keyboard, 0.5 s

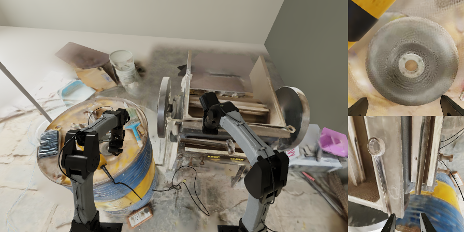R 185 659 483, 6 92 39, -9 40 -91, 31. L -291 816 455, -20 98 -6, -9 4 100, 91. Camera 838, 2 77 64, 100 -3 0

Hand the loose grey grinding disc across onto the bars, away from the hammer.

L> f8 w2
